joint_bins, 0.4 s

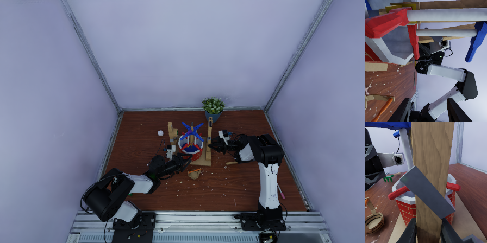R joints 7 133 51 89 -77 16, 379 -89 99, 9 100 1, 99 -9 -14, 32. L joints -35 87 17 61 28 -86, 258 35 151, 47 -88 -12, 6 -10 99, 50. Camera -104 50 895, 64 3 -77, 1 -100 -3

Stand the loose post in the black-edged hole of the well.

128 127 128 127 129 127 64 128 128 128 128 128 128 138
